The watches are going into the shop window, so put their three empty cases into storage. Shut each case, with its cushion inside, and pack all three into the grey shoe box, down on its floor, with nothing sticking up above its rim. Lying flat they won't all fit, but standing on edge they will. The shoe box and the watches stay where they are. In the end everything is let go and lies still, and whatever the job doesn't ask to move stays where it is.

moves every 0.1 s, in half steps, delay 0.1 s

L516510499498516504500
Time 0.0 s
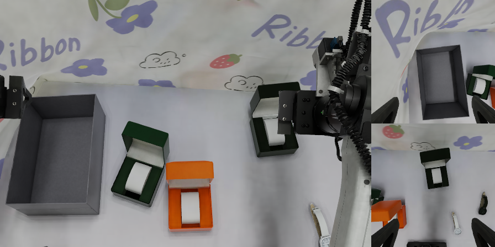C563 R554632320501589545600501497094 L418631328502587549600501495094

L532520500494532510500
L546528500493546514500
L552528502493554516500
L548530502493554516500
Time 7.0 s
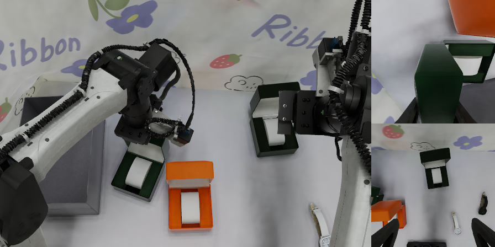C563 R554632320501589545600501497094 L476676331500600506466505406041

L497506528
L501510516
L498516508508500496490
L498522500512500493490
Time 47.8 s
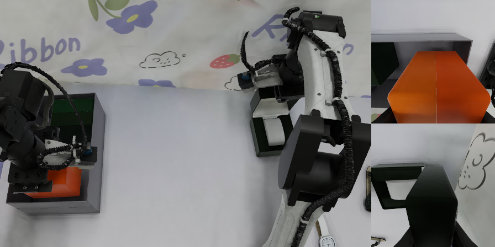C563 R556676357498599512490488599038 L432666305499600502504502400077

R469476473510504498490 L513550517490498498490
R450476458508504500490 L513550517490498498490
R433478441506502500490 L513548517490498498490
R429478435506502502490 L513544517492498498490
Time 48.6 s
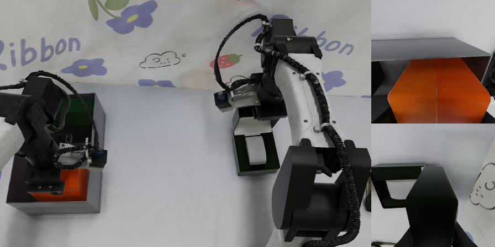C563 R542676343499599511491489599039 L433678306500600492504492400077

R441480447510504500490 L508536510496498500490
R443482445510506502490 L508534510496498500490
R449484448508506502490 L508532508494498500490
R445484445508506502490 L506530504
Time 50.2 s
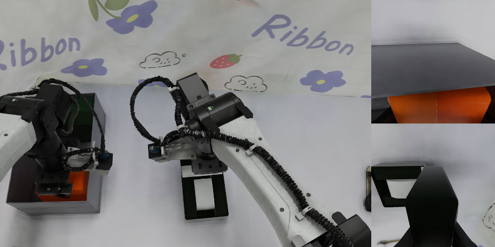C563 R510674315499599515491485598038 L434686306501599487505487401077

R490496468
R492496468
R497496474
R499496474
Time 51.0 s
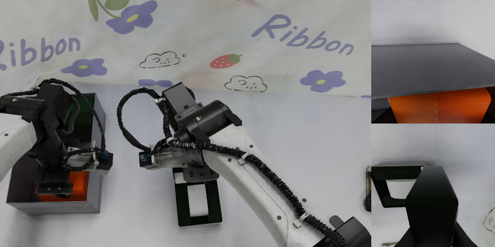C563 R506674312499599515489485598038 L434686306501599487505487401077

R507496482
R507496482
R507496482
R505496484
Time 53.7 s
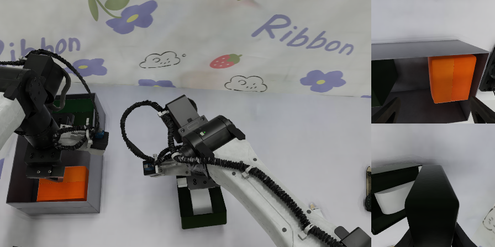C563 R508679313501599517488483598038 L434668314502600494503494400089

R481520567470498503490 L448426537526498507500
R481520565474500505490 L449436530522498507500
R481520563482502507490 L453444526518500507500
R486518545492500506490 L461456518514500507505
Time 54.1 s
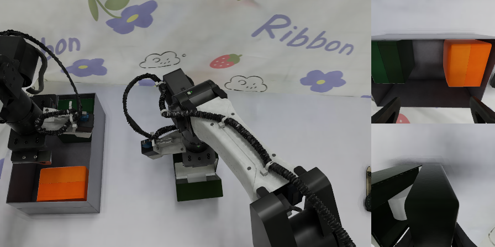C563 R506683320503600503489498599038 L429662320503600504505504400089

R488516533498500506490 L467462514510500508505
R491516524500500506490 L474468507508500508500
R491518520500500506490 L480470505506500508500
R493516518500500506514 L482472501506500508500
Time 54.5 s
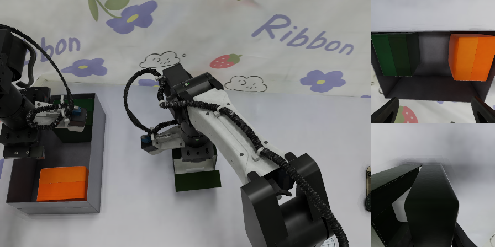C563 R506684322504600500489501599038 L427660322503600507505507400093

R495512516498500506510 L482474501506498508500
R495502514498500504506 L482474501506498508500
R497492512 L482474501506498508500
R495476514 L484476499504498508500
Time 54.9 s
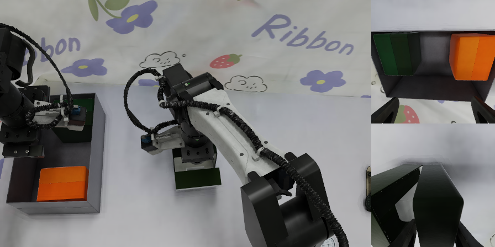C563 R506684322503600500489501599047 L426659322502600508505508400093

R495460516 L488484495
R493456518498500506500 L492492492
R495462514498500506500 L496496492
R500480492496500504505 L498496496
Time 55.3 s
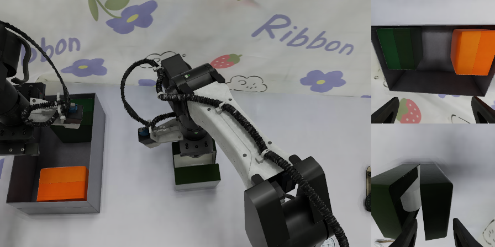C563 R505678324502600502489498599046 L425657322500600509505509401093

R503492478494500504505 L500496498
R504494466496500504510 L502496498
R504494458498500504507 L502496500
R501498470
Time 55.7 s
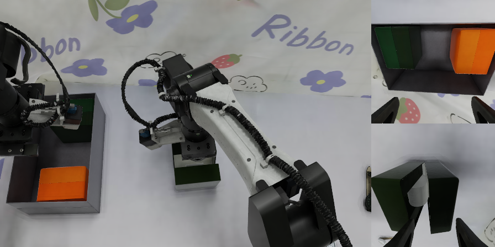C563 R506676321503600501489499599055 L424657322499600509505509401093

R495504484
R494510500
R494514504
R490516510
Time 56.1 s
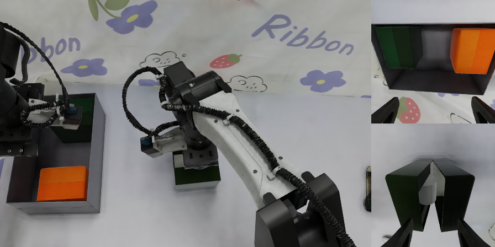C563 R507676317503600501489500599057 L424656322499600509505509401093

R491518512
R489520517500502506500
R489524519502502506500
R489528519502502506500
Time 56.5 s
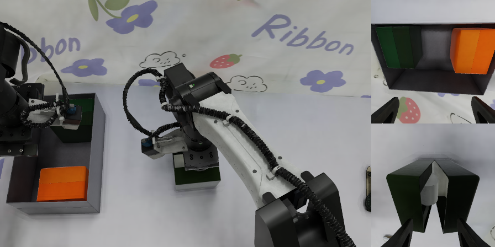C563 R507677317503600500489501599057 L424656322499600509505509401093

R489532519502502506500
R487530521502502508500
R487530521502502508500
R487534521502502508488
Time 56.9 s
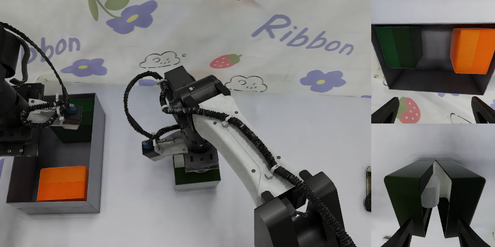C563 R508678316504600499489501599057 L424656322499600509505509401093

R487538517502502506488
R487540515500502506480
R489540513498502504487
R492536508494502504493
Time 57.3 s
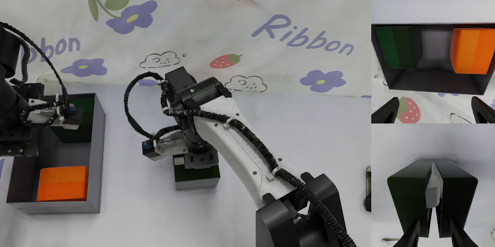C563 R507679317503600501489499599036 L424656322499600509505509401093

R494532504492502502500
R494514502492502502500
R494496502492502502500
R490480510496502504500
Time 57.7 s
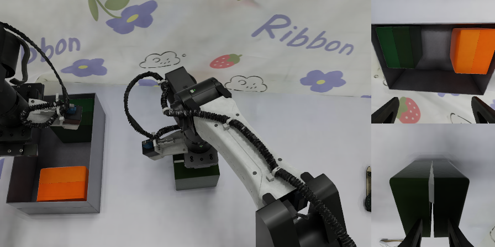C563 R507679317503600502489498599033 L424656322499600509505509401093

R489470517498504504500
R487472521500504506500
R483486513504504506520
R478498505508504504520
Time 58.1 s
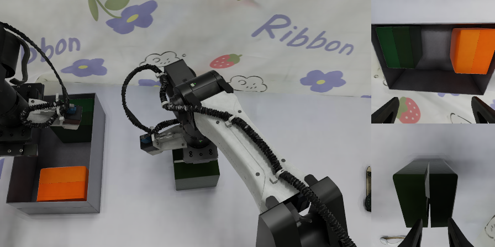C563 R507674318502600504489496599037 L424656322499600509505509401093

R474500503512502505531
R472500505516502505521
R479496515520504505511
R479496521522504507521
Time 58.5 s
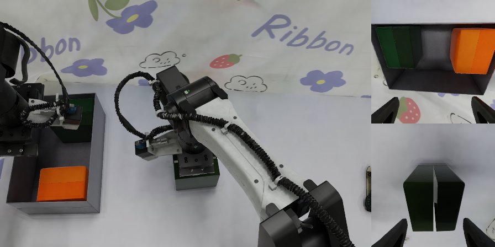C563 R504675315501600504488496599072 L424656322499600509505510401093

R479498521522502505521
R477498519520502505511
R479496523518502505500
R485496527514504505500
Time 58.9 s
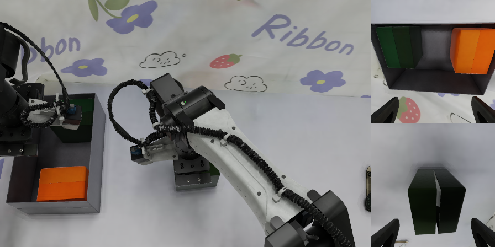C563 R502674314501600509488491599093 L424656322499600509505510401093

R489496529512504505500
R491498526512504505500
R491498526512502505500
R491498526512502505500
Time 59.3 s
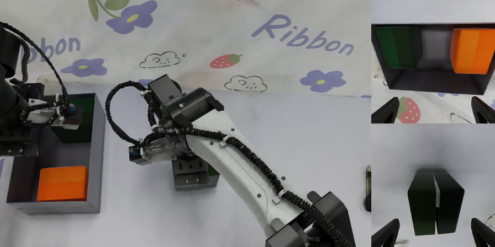C563 R501674314500599510488490599093 L424656322499600509505510401093

R493496522510502506500
R495496518508502504500
R496498510
R500500504
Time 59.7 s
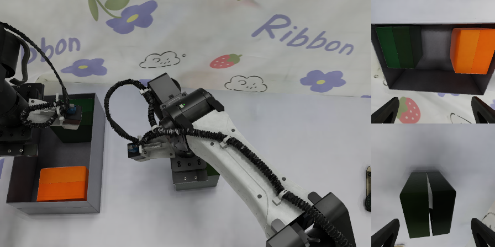C563 R500674317499599515489485598093 L424656322499600509505510401093

hold
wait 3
R522480495498504498500
R544458492498508496500
R562440491498510496500
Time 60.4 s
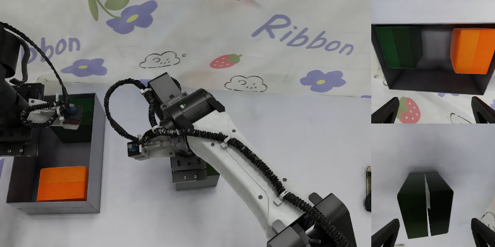C563 R502673317498599516490484598093 L424656322499600509505510401093

R580442488496512496500 L528504501502494498500
R589456486496510496500 L558508499504486500500
R595472481494508494500 L580512500506480500500
R593482478492506494500 L586518494506480500500
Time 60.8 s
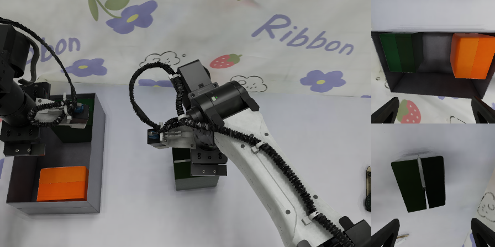C563 R513665318499598520500480598093 L430656322500599511506511401093

R593490474490506494500 L578522492504480502500
R591496472488504495500 L576524492502482504500
R563500475488500495500 L546520498502484506500
R559498475488500497500 L546522500502484506500
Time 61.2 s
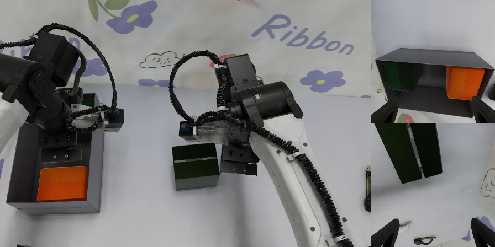C563 R528662318503598521509479597093 L446657320502599513508512401093

R565498477488500497500 L552526498500486508500
R583496476490506498500 L570530497500490508500
R559496477490502500500 L550532500498492508500
R555496475490500500500 L550532506498488508500
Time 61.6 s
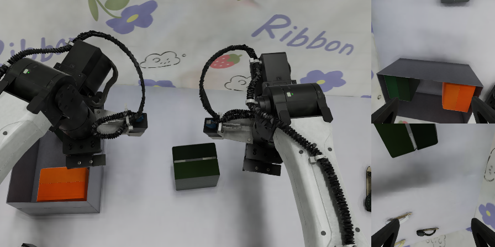C563 R540661318506598520516479596093 L456658318503599514510513401093

R557496477490500502500 L556530507500488508500
R573492478492506502500 L574530504502490508500
R549492482492502504500 L557520509504492508500
R543488484494500506500 L557516513508490506500
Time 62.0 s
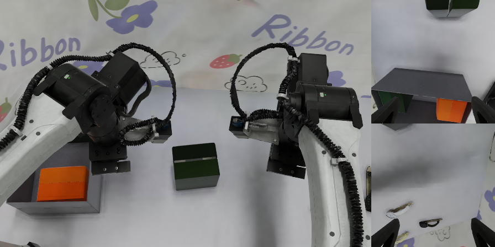C563 R554661316510598518524480595093 L468662315501599511510511401093

R549484488496500506500 L561514515508490506500
R568480489496506506500 L579518514508492506500
R550484492496502506500 L563518515508494506500
R546488496494500508500 L561524515508494506500
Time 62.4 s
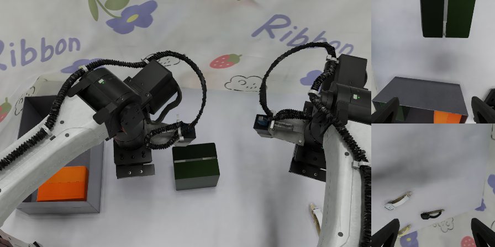C563 R563658314513597519530478593093 L478663315501599513511513401093

R550494496492502508500 L563528513508494506500
R564492495494508508500 L575532512508496506500
R546494496494504508500 L561530513506498504500
R534496496494502510500 L547532514506496504500
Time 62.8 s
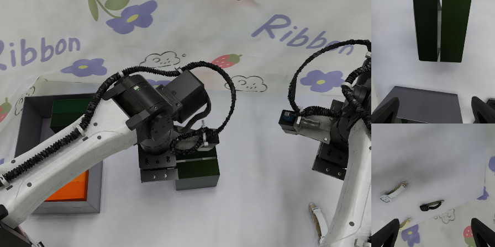C563 R574657314515597518537477590093 L488666314501599513510513401093

R528496499494500510500 L537530514506496506500
R530498499494502510500 L539532514506496506500
R522498499494500510500 L535532512506498506500
R516500499496498510500 L529530513506498506500
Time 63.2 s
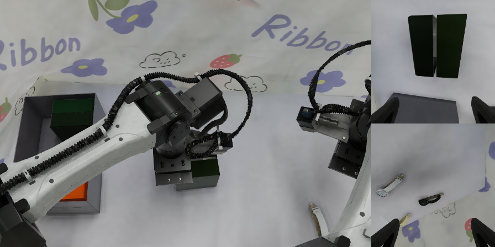C563 R581655313516597518541477588093 L494669313501599513510513401093

R512500499496498510500 L521526515506498506500
R510500500496498510500 L521526515506498506500
R508500502496496510500 L519526513506498506500
R502502502496496510500 L515524513506498506500
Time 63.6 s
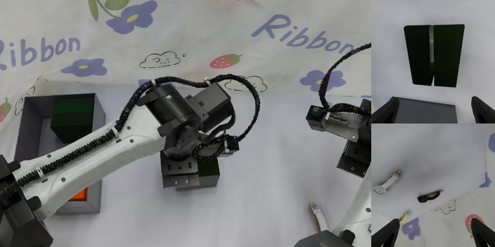C563 R585655313517597517543477587093 L497671313501599513509513401093

R502504502495496512500 L515522513506498506500
R504504502497498512500 L515524513506498508500
R506504502496498510500 L515526513504498508500
R500504500496496510500 L513522513504498508500
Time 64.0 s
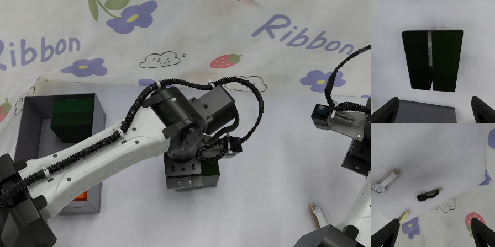C563 R587654313517597517545477586093 L498672313501599513509513401093

R496502502496494510500 L507518514506498506500
R494502504496494510500 L505516514506498506500
R494504502496494510500 L505516512506498506500
R492504502496494510500 L503516512506498506500
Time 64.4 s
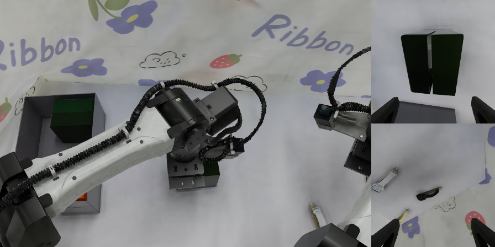C563 R588654313517597517545477586093 L499673313500599513509513401093

R492506502496494510500 L502514510504498506500
R492504500496496510500 L500512508
R492504498496498508500 L500506504
R494500498
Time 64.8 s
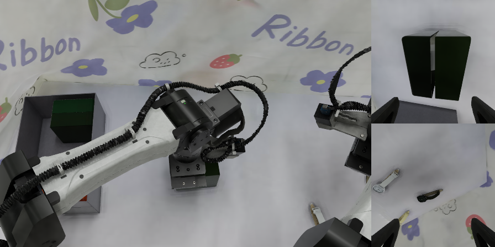C563 R587655313513598516544479587093 L499675314498599515510515402093

R496500498
hold
hold
hold
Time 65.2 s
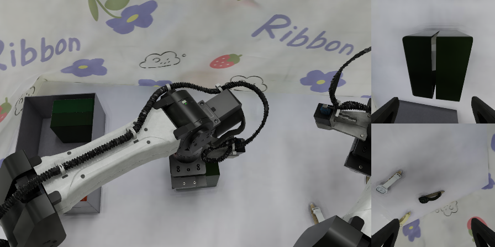C563 R586655313511598516544481588093 L499675315497599515510516402093

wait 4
L500512502
L500524504502500498500
L498532506
L494540504500502500500
L490536502494502502500
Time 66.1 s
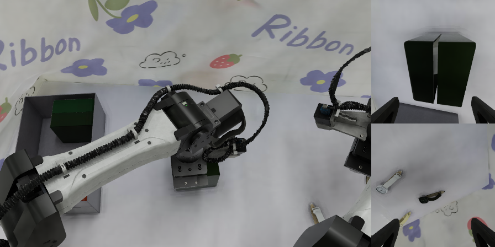C563 R586655313511598515544481588093 L500677315499599517510517402093

L488534505490502500500
L488538497480504501500
L488544491472504501500
L490546490466504500500
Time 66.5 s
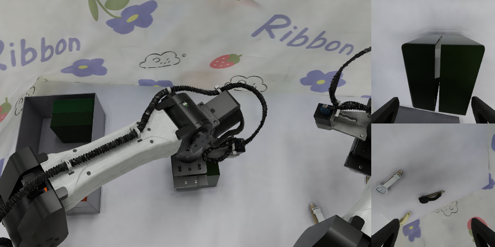C563 R586655313511598515544481588093 L500680316499599515510515402093

L496542494466502498500
L496532494472502495493
L494524492478502497493
L491516488484502499477
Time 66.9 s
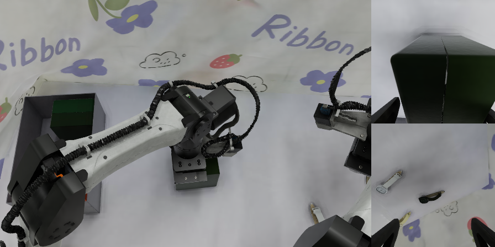C563 R586655313511598515544481588093 L500686318499600503511503401089

L490516492488502501480
L490512492492502502478
L490510490494502502480
L481474489492504504480
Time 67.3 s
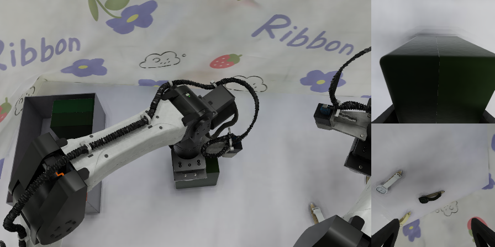C563 R586655313511598515544481588093 L501687317500600501511501401077

L475436487492504506480
L463398488498506500490
L449374490506506494490
L431364487512508489490
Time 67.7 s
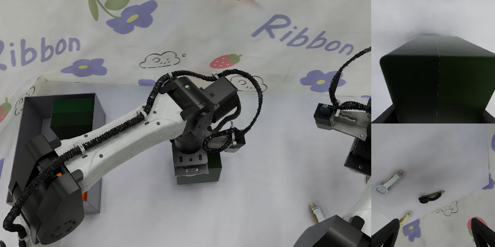C563 R586655313511598515544481588093 L501680318501600502510502401077

L425344488519508483490
L419340490525510479490
L409350488525512481490
L400384493519512489490
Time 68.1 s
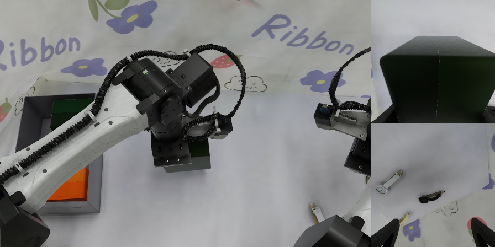C563 R586655313511598515544481588093 L493660318511599512509511401077

L398414497516512497490
L408438498512512501490
L408456496510512506490
L402466495508512506490
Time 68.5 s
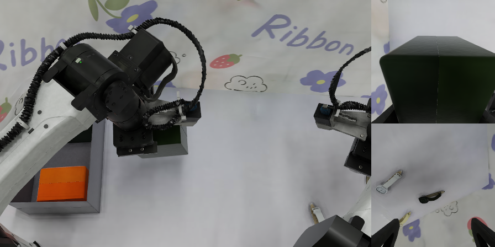C563 R586655313511598515544481588093 L480648320514597519507518402077

L400474493508510506490
L395486487506510510490
L395494485503512512490
L399498485503512512490
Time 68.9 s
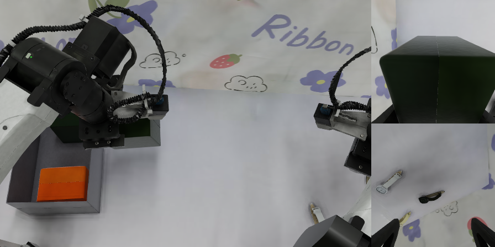C563 R586655313511598515544481588093 L465645322511597523506523403077

L399498487502512510490
L401498485502512510490
L405496487504512510490
L407498486504512510490
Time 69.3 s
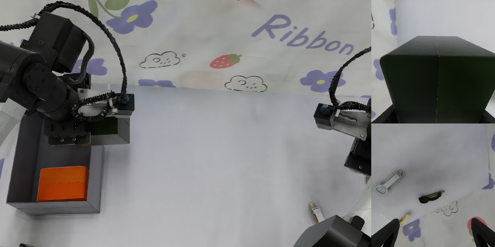C563 R586655313511598515544481588093 L450645324506597524505524403077

L407498486504512510490
L407498488504512510490
L411502478500510508490
L415508472496508506490
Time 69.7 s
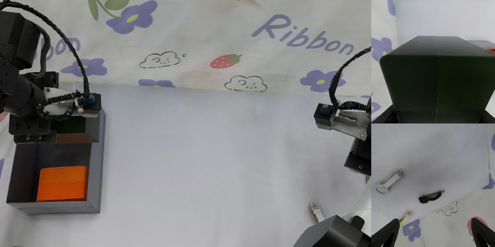C563 R586655313511598515544481588093 L432645325500597525504525403077

L424510466494508504490
L454506468496508502490
L469508475490510498490
L473510483486508497490
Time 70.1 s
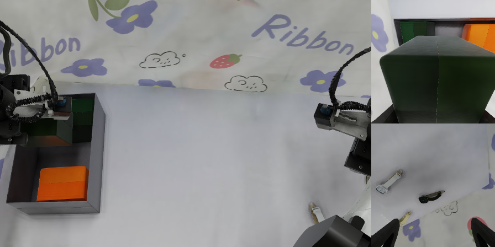C563 R586655313511598515544481588093 L422647324497597523505523403077

L471514485482504495490
L477512489484504493490
L485508489486504493490
L491504484488504493490
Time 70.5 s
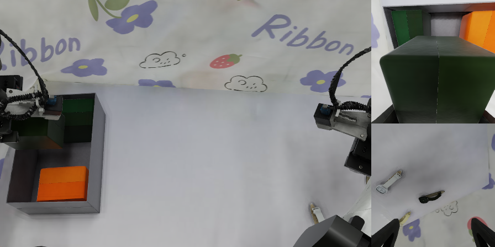C563 R586655313511598515544481588093 L416650325496599516505516401077

L493504482488504493490
L493506482488504493490
L493506482488504491490
L493504484488502491490
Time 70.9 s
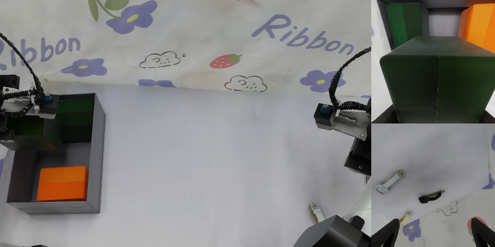C563 R586655313511598515544481588093 L414651325496599512505512401077

L497504482490502492490
L505500482492502492490
L507498478492504492490
L507496478494504492490
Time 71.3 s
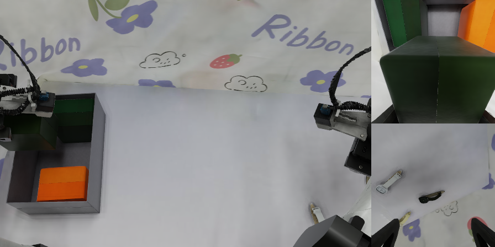C563 R586655313511598515544481588093 L412652326496599510506510401077

L507496478494504492490
L509496478494502492490
L507496478494502492490
L509496482496502492490
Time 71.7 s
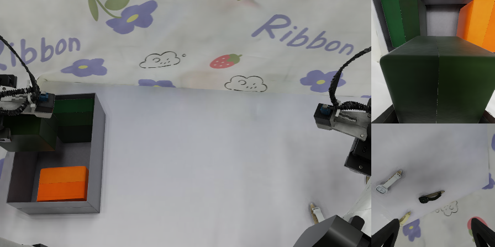C563 R586655313511598515544481588093 L412652325497600508505508400077

L507496488498502494490
L508496492
L504496494
L502496494
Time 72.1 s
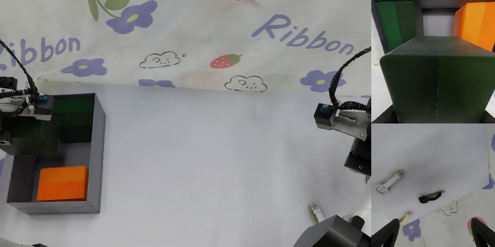C563 R586655313512598515544481588093 L413652324500600507505507400077

L502496494
L500496494
L500496496
L500498496
L500498496
L500498496
L500498496
L500500496
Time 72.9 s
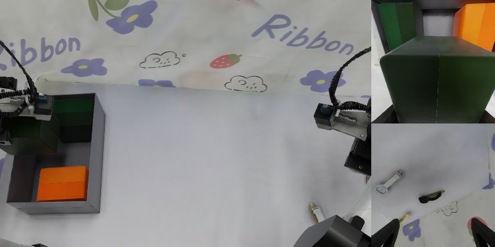C563 R586655313512598515544481588093 L413652324500600507504507400077

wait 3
L504510500496498498490
L506518502494496498490
L508528506492494496490
L510536508490494496490
L508546508488494497490
